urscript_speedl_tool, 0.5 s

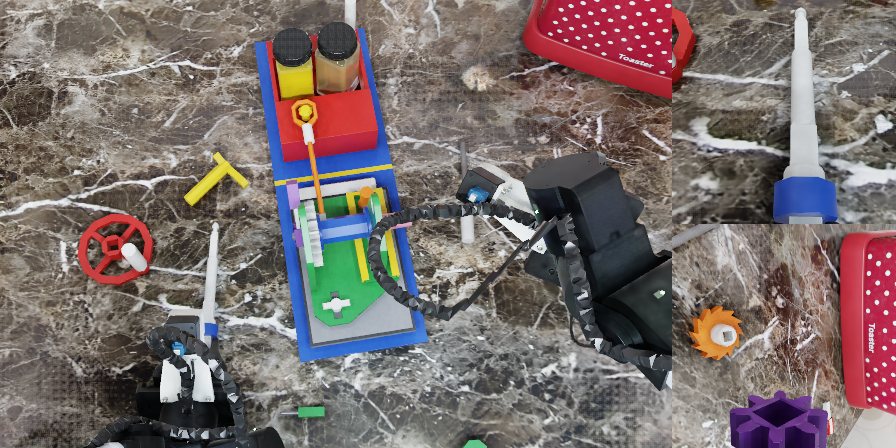R 223 699 291, 13 70 70, 36 -69 63, 21. L -155 838 172, -3 54 84, 100 4 0, 28. Camera 853, -1 93 36, 100 1 0

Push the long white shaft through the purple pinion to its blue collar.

speedl(in_tool([0.000, 0.000, 0.000, 0.00, 0.00, 0.00]), a=5) # right
rq_move(255) # right
speedl(in_tool([-0.001, 0.001, 0.000, 0.00, -0.01, -0.01]), a=5) # left
rq_move(179) # left
